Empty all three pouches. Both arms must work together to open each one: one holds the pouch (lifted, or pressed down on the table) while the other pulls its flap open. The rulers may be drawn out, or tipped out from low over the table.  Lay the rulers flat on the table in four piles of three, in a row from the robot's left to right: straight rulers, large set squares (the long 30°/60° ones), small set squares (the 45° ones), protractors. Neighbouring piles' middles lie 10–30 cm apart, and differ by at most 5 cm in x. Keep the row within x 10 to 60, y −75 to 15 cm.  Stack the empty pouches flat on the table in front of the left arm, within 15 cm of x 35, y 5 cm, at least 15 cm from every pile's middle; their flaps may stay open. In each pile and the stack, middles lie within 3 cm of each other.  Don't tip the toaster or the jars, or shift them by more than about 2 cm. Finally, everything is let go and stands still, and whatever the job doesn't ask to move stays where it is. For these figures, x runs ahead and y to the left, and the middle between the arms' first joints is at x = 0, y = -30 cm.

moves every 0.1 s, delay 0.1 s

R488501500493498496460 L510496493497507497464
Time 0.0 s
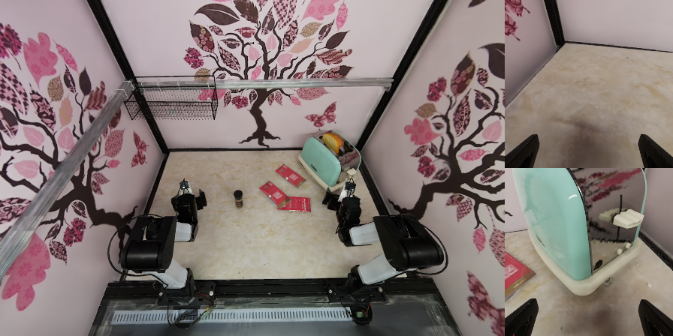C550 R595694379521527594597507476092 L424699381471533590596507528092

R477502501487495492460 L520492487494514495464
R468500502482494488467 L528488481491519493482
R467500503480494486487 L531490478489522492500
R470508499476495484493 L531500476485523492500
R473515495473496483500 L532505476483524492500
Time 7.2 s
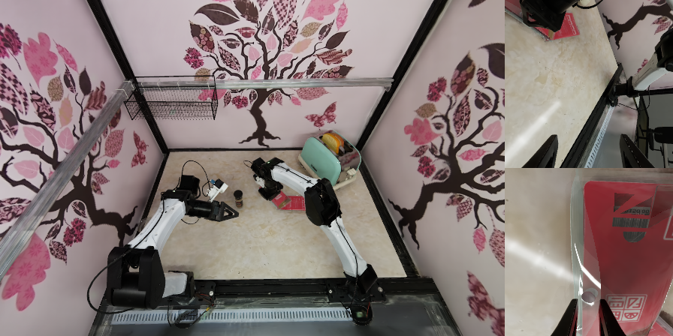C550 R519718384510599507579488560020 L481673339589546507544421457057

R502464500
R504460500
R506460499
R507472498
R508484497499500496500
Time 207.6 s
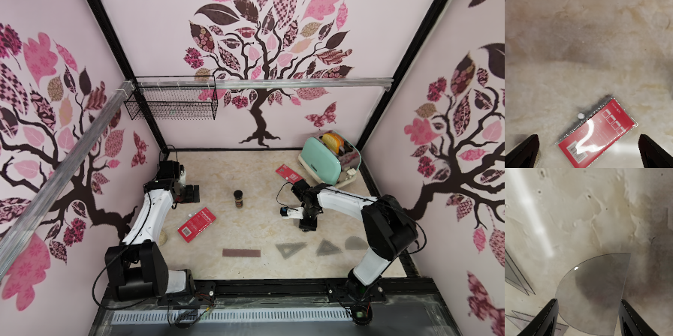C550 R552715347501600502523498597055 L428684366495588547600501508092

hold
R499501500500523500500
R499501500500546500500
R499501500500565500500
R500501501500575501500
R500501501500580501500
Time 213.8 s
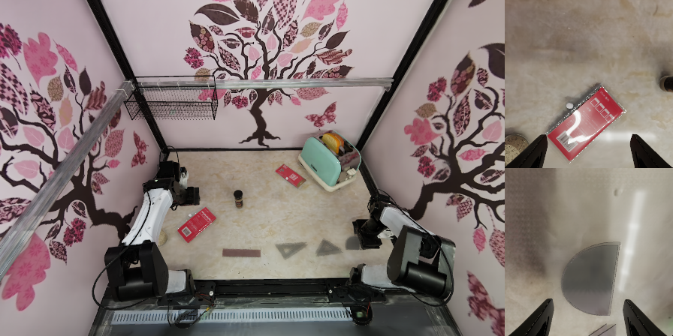C550 R608715327500600500500500400063 L433684362506591540600492504075

R477487512500475501492 L547486468490515476488
R477490515501473501492 L548486466489515476488
R477491519502472501492 L549486466489514475493
R477491521502472502492 L549485466489514475500
R477491522503472502492 L549484466489514474500
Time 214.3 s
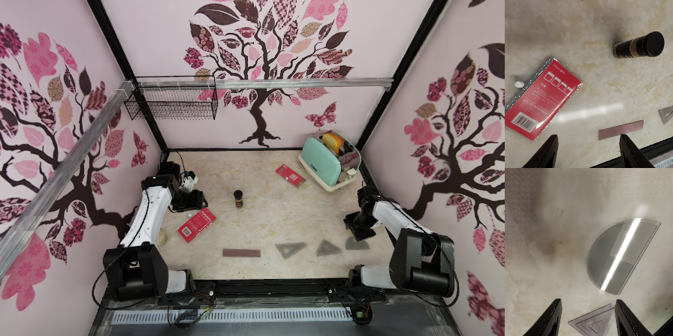C550 R600712333500600500530499405048 L447681352535590526594466493057

R477491523503472502493 L549484466489514474500
R475491524504471502500 L549483466488514473500
R473492525504471502500 L549484466488514473500
R472491527505471502500 L548485465487513473500
R471491529506471502500 L547486465486513473500
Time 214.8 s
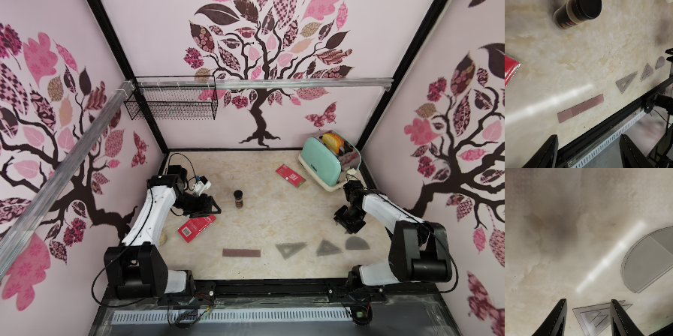C550 R592711340500600500561500421040 L463676341561579509579441485057

R470491531506471502500 L546487463485513473500
R470491531506471502500 L546486464485513472500
R471491530506471502500 L539487468487510476500
R471491528506471502500 L532486474489508479500
R469490529506471502500 L520488483492504485500
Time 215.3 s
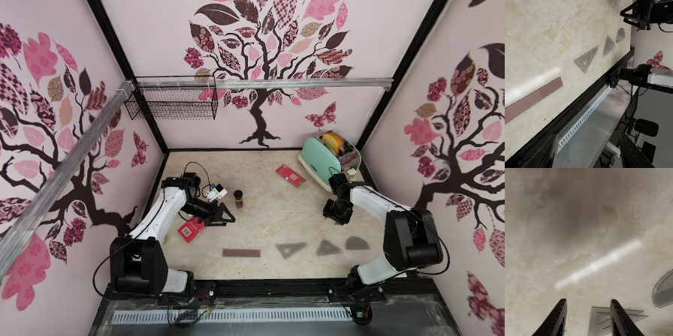C550 R582710349500600503584501446040 L478673330579560488558420483057

R466490531506471502500 L513491488493502489500
R465490533507470502500 L508494491494501492500
R464490533507470502500 L506496492494501494500
R465490536507470501500 L505496492495501495500
R465490540507471501500 L505497492495501496500
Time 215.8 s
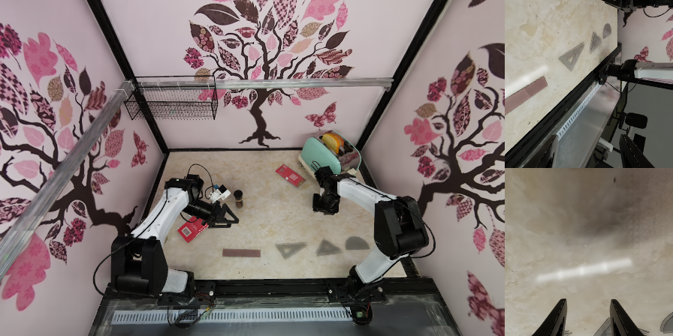C550 R570709360499600507597503478040 L481671329583553485551416484057

R469490544506472501500 L504497493496501496500
R472490545506474501500 L502498495497501498500
R478491537505478501500 L501499497
R478491534505478500500
R477492534504476499500
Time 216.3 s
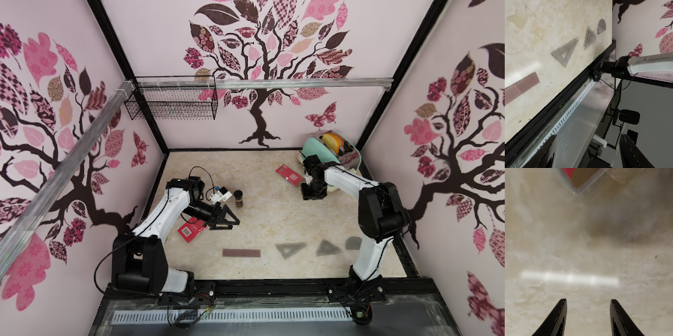C550 R561707376497599513600503504040 L482670327585550483548413487057

R480492529503479500500
R480493531504479499500
R480493531503478499500
R480492530503479499500
R478493533504478499500
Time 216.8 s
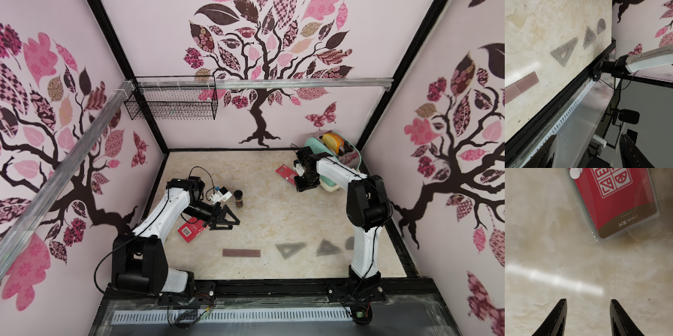C550 R555706389496599516596500527040 L483670327585550482548413487057

R478493533504477499500
R479493530503479499500
R480494527503480499500
R482495522502482498500
R483495519502483498500
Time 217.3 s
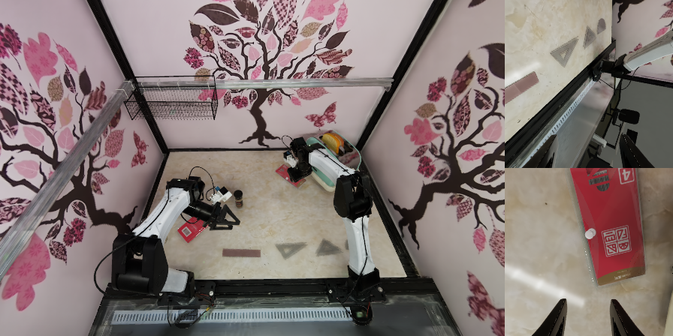C550 R548704404494598521587495549040 L483670327585550482548413487057

R484496516501485499500
R487497511500487499500
R488497509500489500500
R489498507500490500500
R489498505500491500500
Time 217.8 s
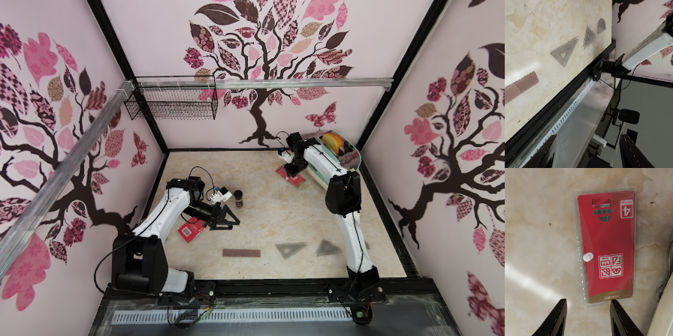C550 R545703412494597522580491559040 L483670327585550482548413487057

R489498505500492500500
R489498506500492501500
R489498506500492501500
R491499503500494501500
R492500499499495501500
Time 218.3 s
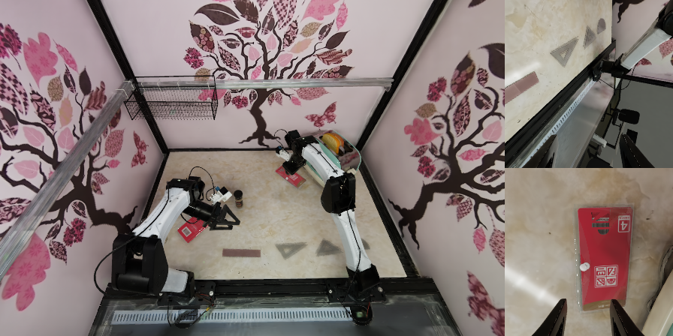C550 R543703415494597523576489564040 L483670327585550482548413487057

R492499497499496501500
R492499498500496502500
R492498500500496502500
R492499500500496502500
R492499500500497502500
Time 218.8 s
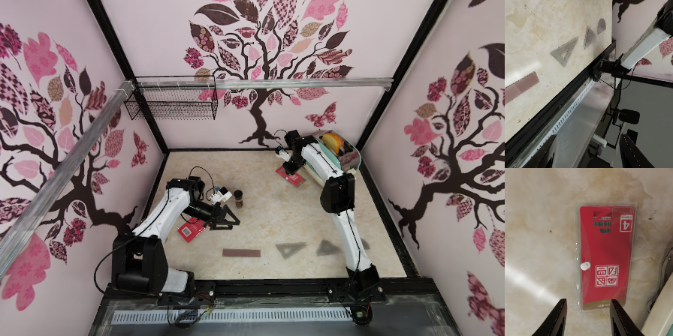C550 R543703415494597522575489565040 L483670327585550482548413487057

R493500499
R496500499
R498500500
hold
hold
